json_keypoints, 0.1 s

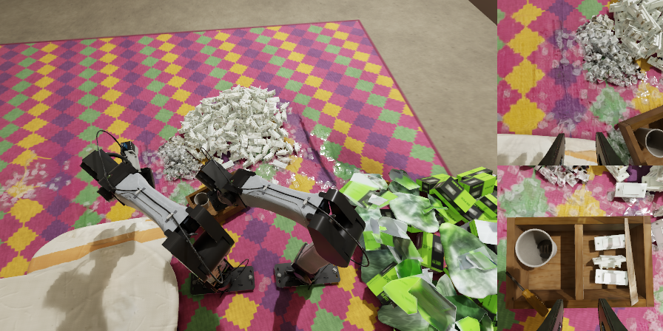R 239 115 121, 41 21 -89, 45 -89 0, 33. L 278 354 199, 60 8 -80, 14 -99 0, 30. Camera -151 40 884, 55 -2 -84, -7 -100 -3
{"right": {"points": [189.3, 90.3, 227.1, 226.8, 138.8, 120.5, 250.7, 91.5, 120.6]}, "left": {"points": [206.1, 344.6, 294.4, 281.7, 329.5, 199.1, 274.7, 379.1, 198.9]}}

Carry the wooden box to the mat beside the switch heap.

{"right": {"points": [199.7, 95.2, 200.8, 235.7, 141.5, 92.9, 259.4, 94.5, 93.4]}, "left": {"points": [206.0, 344.5, 294.5, 281.7, 329.0, 199.3, 274.6, 379.4, 199.0]}}
